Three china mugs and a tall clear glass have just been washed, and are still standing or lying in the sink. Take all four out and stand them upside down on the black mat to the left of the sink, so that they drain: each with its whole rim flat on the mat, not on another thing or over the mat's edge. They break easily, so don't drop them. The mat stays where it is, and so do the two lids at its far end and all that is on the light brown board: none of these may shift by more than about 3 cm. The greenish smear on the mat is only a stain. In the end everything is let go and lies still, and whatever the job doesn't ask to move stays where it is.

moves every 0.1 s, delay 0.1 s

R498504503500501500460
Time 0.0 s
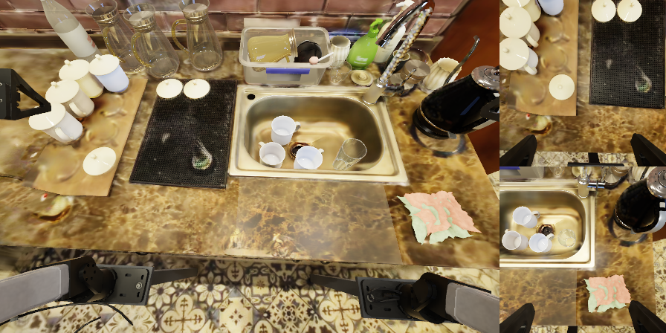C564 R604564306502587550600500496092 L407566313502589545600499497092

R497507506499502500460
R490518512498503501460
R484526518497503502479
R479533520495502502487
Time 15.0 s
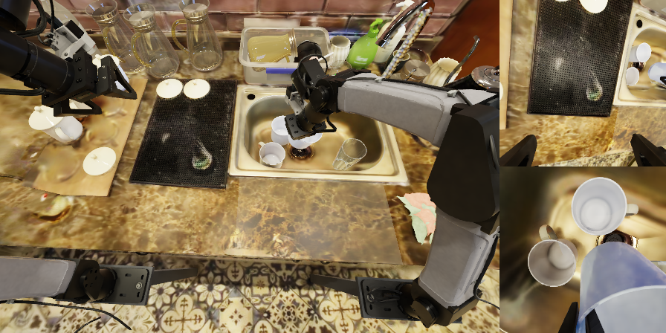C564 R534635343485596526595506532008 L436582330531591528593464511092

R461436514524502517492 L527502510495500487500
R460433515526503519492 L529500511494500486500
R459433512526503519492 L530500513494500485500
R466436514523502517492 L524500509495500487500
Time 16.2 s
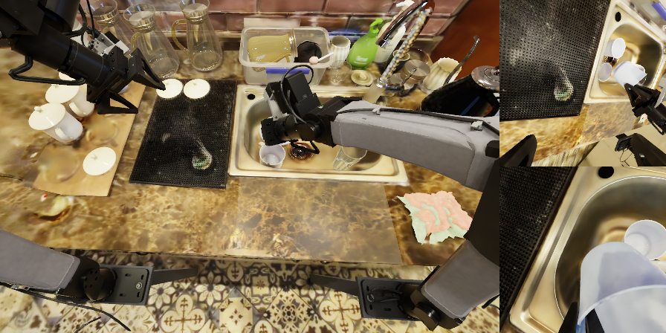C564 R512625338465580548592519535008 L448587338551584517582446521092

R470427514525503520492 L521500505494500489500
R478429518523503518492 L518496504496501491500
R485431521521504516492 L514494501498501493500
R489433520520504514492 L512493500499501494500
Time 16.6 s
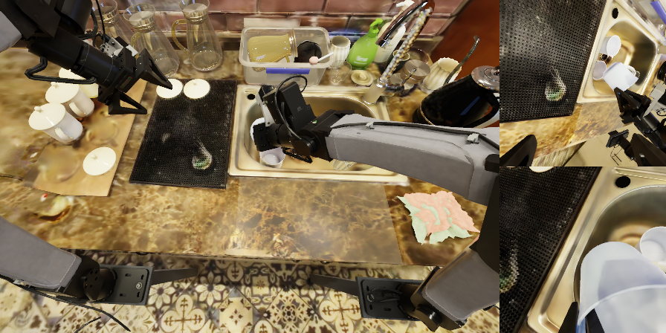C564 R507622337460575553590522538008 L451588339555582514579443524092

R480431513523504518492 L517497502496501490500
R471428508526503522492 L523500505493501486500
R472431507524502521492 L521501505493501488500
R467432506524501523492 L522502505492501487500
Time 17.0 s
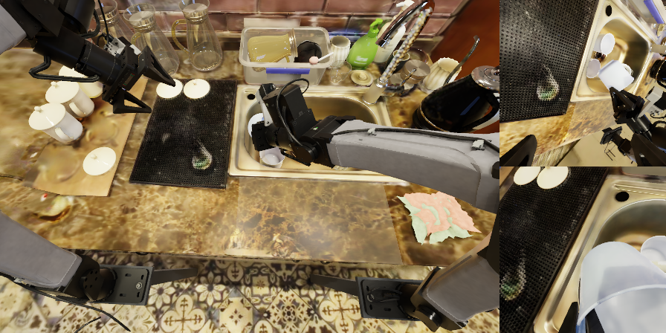C564 R503619336456567559589525539008 L454589341561579511574439526092

R468433507525502525492 L523499504492501485500
R468432506527503527492 L526497505491500482500
R465430504528503529492 L527497505490500481500
R472432507525503526492 L521497503492501485500
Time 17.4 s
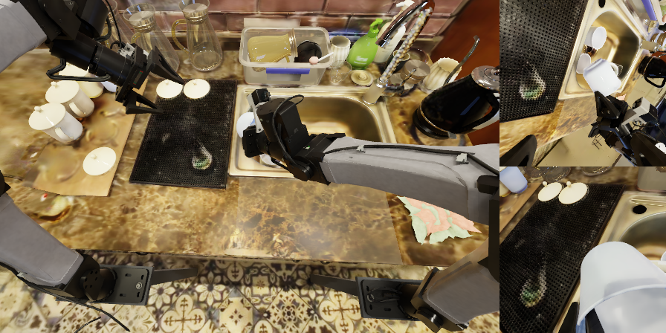C564 R497617334450557565586529541008 L458590342568573507568433531092

R474434507524503526492 L521496503492501484500
R476440506524503527492 L522495503492501483500
R475447503524503528492 L522497503491500483500
R472453500523502528492 L522500504490500483500
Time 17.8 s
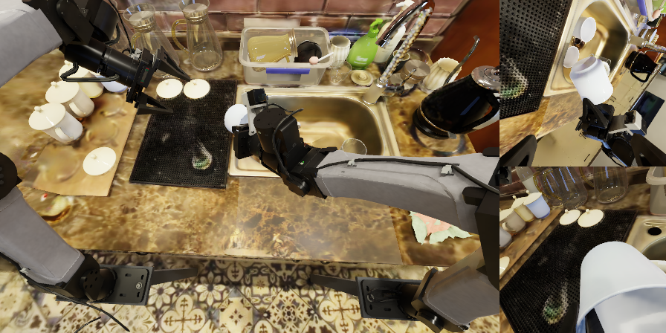C564 R490609333442537573581537546008 L463591344578563502557427537092

R474457498522501528492 L519505503492500488500
R479456499521502527492 L516510502494500492500
R485452501520502526492 L513512500495500496500
R489453502517502523492 L511513498495500498500
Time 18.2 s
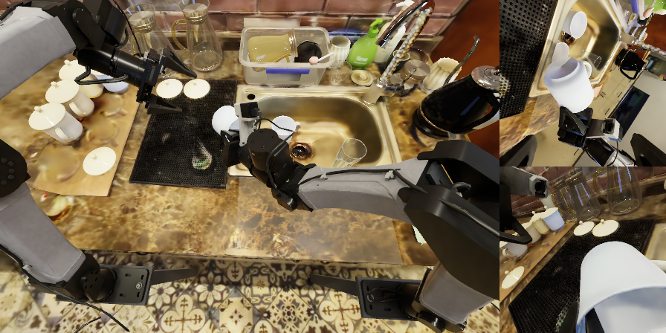C564 R483611331438522575576542550008 L467592346582557502552425540092

R492455501515502521492 L509513497495500499500
R493460500513501518492 L507514496495501499500
R492466499512501517492 L506515495494501500500
R492469498512500515492 L506516495495501501500
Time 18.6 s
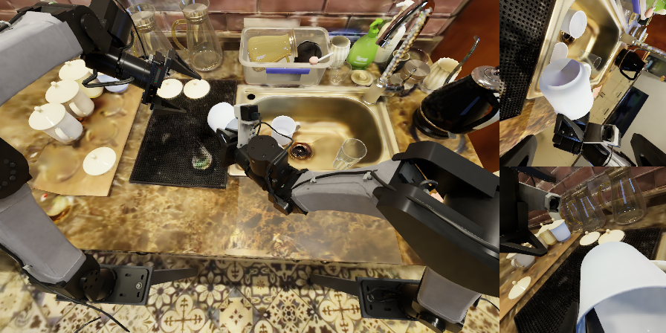C564 R481609332437515577573544552008 L468593346582557501552425540092

R493469498511500515492 L505516495495500501500
R494465499511500514492 L504515495495500501500
R496461500511501514492 L502512496495500501500
R496459500510501514492 L501509497496500501500
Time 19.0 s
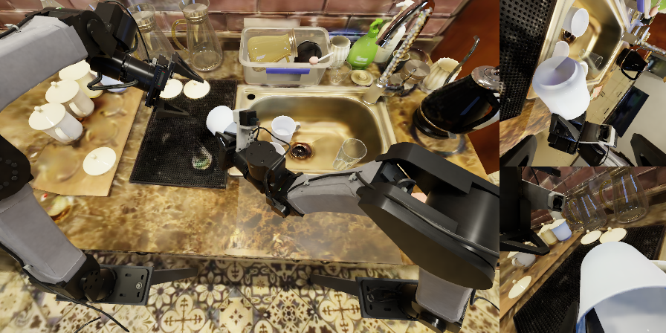C564 R480612331437513576573545552008 L469595345582557500552425541092

R496461500510500513492 L501509497496500501500
R496462500509500512492 L501509497496500501500
R496464500509500512492 L501509497497500501500
R497467500508500511492 L501508497497500501500
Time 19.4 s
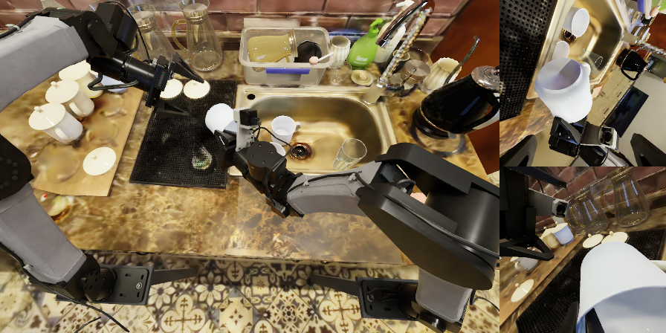C564 R480609331437509577571546553008 L469596345582557500552426542092

R498471501507500509492 L501506497
R499476501506500508492 L500503499
R499481502504500506492
R499486502503500504492
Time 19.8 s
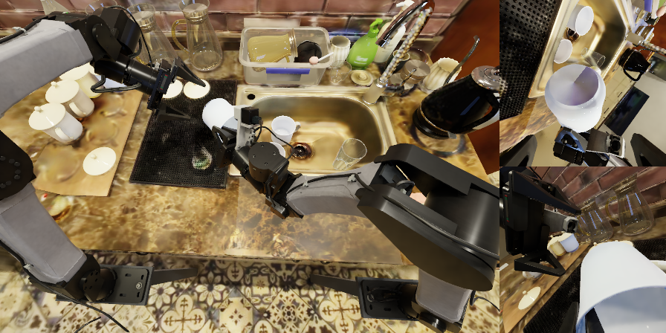C564 R479605331437502577569548555008 L470597344582558499553427544092

R499492501
R500497500
hold
hold
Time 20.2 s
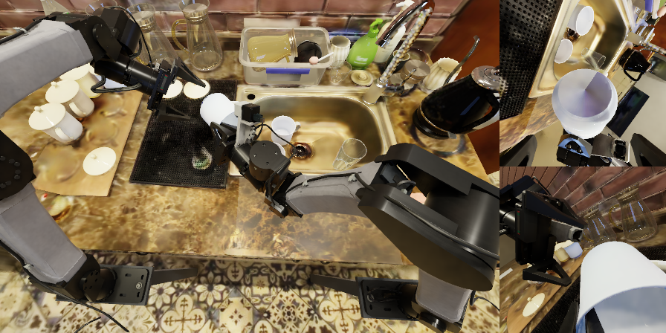C564 R479602331437498577567549556008 L470597344581558498553427544092

hold
R500500500 L509504506502499500500
R500500500500500500492 L517508512503498499500
L524513509503499499500
L524515505
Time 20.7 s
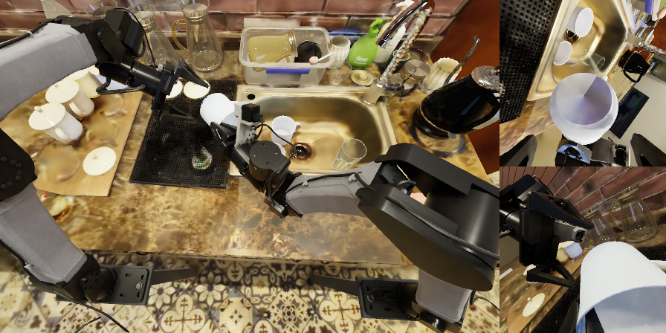C564 R479602331437498577567549556008 L472599345582558499552427544092

L520514503501500500500
L516511504
L512507505
L510506503501499500500
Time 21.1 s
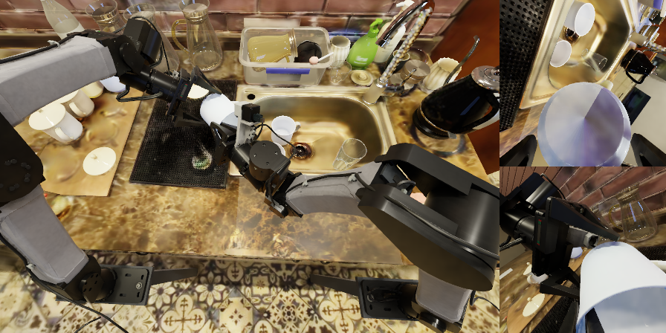C564 R479602331437498577567549556008 L479604345581558499553427544092

L509505502
R500500500 L508504503
L508505502500500500500
R500501500 L508506502
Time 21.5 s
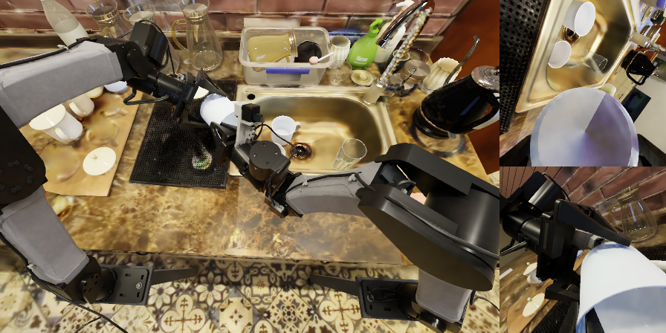C564 R479602331437498577567549556008 L481606344581558499553427544092

R500501500 L507505502
R500501501 L505503502
L503501502
R499500500 L501500502
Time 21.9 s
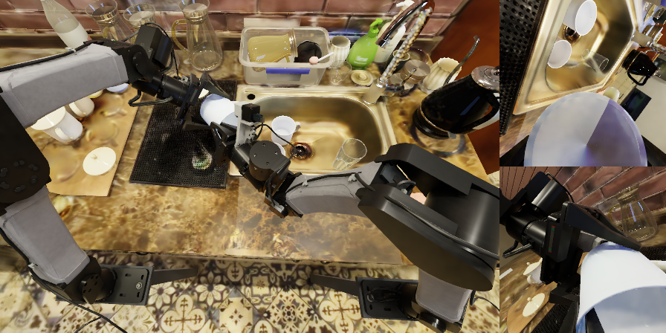C564 R479602331437498577567549556008 L483607344581558498553428545092

R500500501 L501500502
L501500502
hold
hold
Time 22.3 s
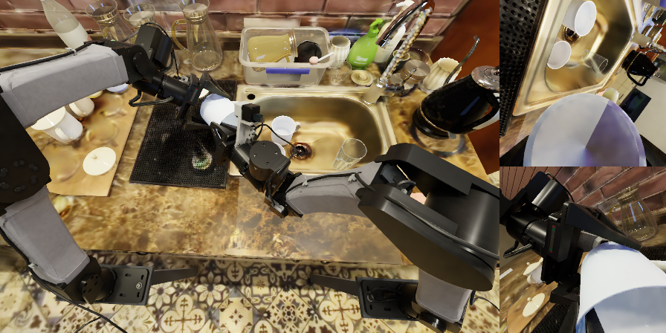C564 R479602331437498577567549556008 L483607345581558498553427544092

hold
hold
hold
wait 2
L500500500500500500460
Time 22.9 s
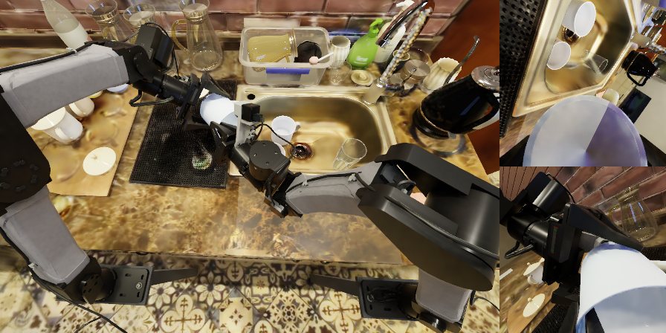C564 R479601331437498577567549556008 L483607345581558499553427544092

L500500500500500500460
L500500500500500500460
L500500500500500500460
L500500500500500500460
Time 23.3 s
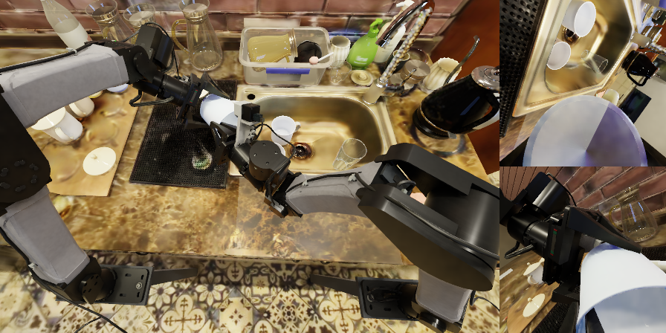C564 R479601331437498577567549556008 L483607345581558499553427544086

R499501499500500500524
R499501500500500500524
R500502500500500500519
R501509499498500498500 L501496499
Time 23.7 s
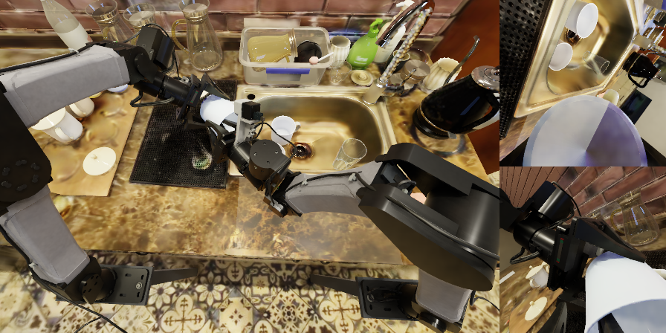C564 R479599332437495577566549557031 L483608345581559499553428545086

R501509499498500498500 L501496499
R501509499498500498500 L501496499
R505507496 L501496499
R508505492499501499500 L501496499
R518514484496501496500 L501496499
R527521476493501492500 L501496500
R523518478492500492500 L500495500
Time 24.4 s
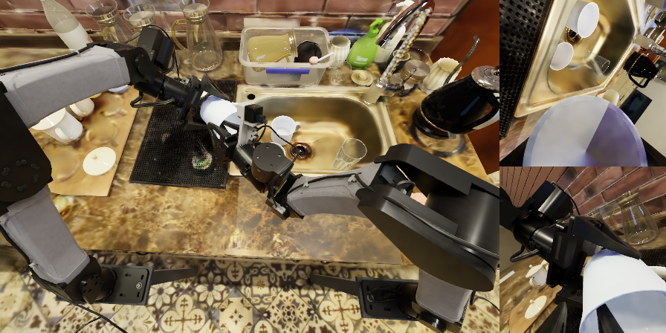C564 R481602330437497577567549556031 L483608345581559498553429545086

R525515481491500491500 L499495501502501499490
R529521483488499488500 L497496502503502500490
R535535481484498484500 L495496503504502501490
R539542485482498482500 L491496507507501503490
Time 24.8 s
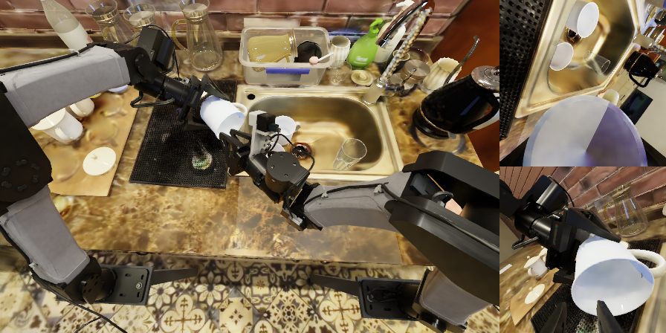C564 R488603324436503577569548555031 L483608345581559498554428544086

R543545491481498482500 L487497512509500504490
R546547493481499481500 L484496515512500506490
R535542491483498484500 L486495514511500505490
R534542489482498484500 L483493515513499506490
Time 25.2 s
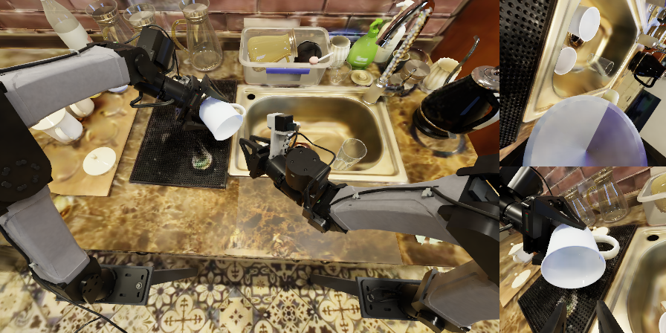C564 R502609324440520577576545548031 L481610346578563500558428537086

R537544489481497484500 L480491515515499507490
R546546490480498482500 L477489515517499508490
R539541489482498484500 L480487513516499506490
R539541486482498484500 L478482512518499506490
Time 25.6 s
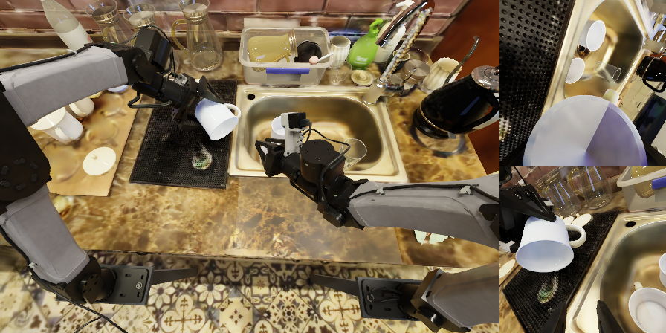C564 R512615326443533575580543541031 L477613347573569504564430532086

R540543485481497483500 L478477512521500506490
R548545486479498481500 L475474513523500507490
R540539485482498484500 L479474514521499506490
R539539483481498484500 L478476515521499506490
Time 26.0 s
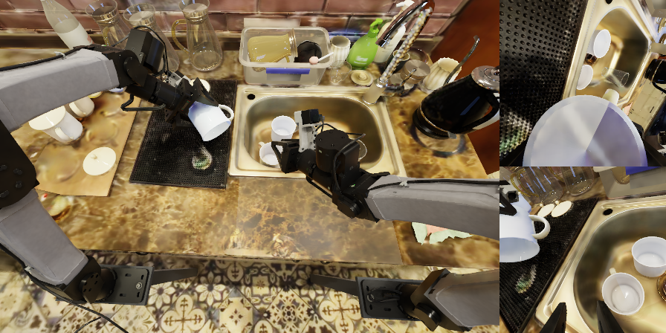C564 R523620329449546572585539535031 L472613347568572512569431523086

R541538482480498484500 L477478515522500507490
R547538484479499483500 L475479514523500508490
R551533488479500483500 L472477516526500510490
R548529489479500484500 L470475517528500511490
